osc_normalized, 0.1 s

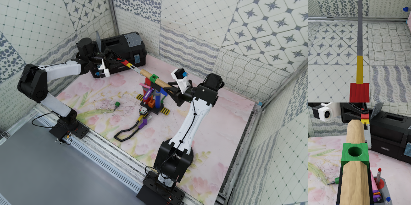R 303 -131 351, 9 96 -27, 100 -9 -1, 24. L 352 162 309, 37 -93 1, 0 -1 -100, 14. Camera -131 -339 964, 46 30 -84, 54 -84 0

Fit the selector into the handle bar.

[0.002, 0.002, -0.001, 0.000, 0.000, 0.000, 1.00, -0.006, -0.015, 0.004, 0.002, -0.005, -0.007, 1.00]
